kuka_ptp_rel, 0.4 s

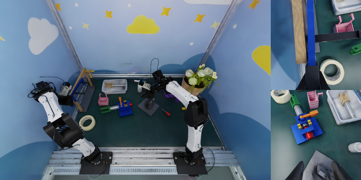R joints 26 115 105 -50 -34 -44, 401 -8 193, 13 69 -72, 98 -19 1, 47. L joints 43 94 91 -66 23 44, 313 506 221, 52 -5 -85, -11 -99 -1, 16. Camera -142 54 870, 65 0 -76, 0 -100 0

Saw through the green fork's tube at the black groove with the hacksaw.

R: GRIP(46.7)
L: PTP_REL {A1 0.06, A2 0.68, A3 3.92, A4 -3.24, A5 0.02, A6 0.08}
L: GRIP(0.0)
